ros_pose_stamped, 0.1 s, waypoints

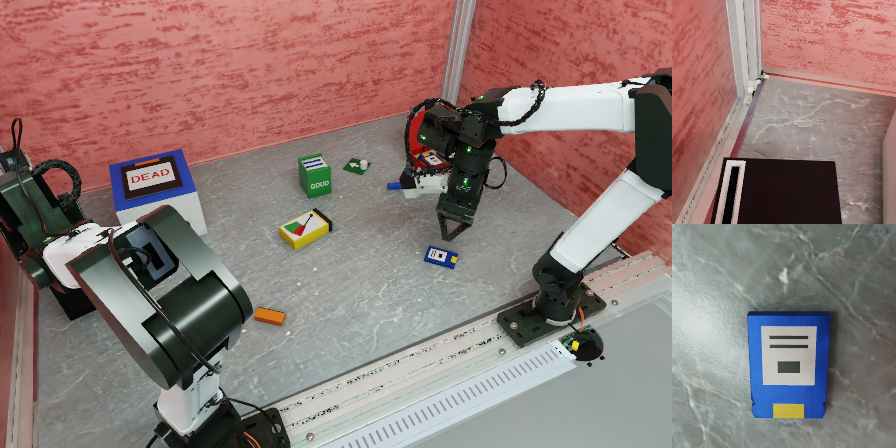R 199 -211 96, 6 6 -100, 69 -72 0, 67. L 381 454 222, 92 19 -33, 19 -98 -1, 51. Camera -322 261 701, 68 -30 -67, -41 -91 -1
right_pose: {position: {x: 0.1994, y: -0.2110, z: 0.0960}, orientation: {x: -0.927, y: -0.372, z: -0.038, w: 0.015}}
right_gripper: {position: 0.0672}
left_pose: {position: {x: 0.3813, y: 0.4540, z: 0.2216}, orientation: {x: -0.813, y: -0.076, z: -0.574, w: 0.061}}
left_gripper: {position: 0.0511}

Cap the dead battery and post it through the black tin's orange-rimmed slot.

right_pose: {position: {x: 0.1993, y: -0.2112, z: 0.0945}, orientation: {x: -0.927, y: -0.371, z: -0.044, w: 0.015}}
right_gripper: {position: 0.0681}
left_pose: {position: {x: 0.3807, y: 0.4505, z: 0.2137}, orientation: {x: -0.812, y: -0.082, z: -0.575, w: 0.051}}
left_gripper: {position: 0.0415}
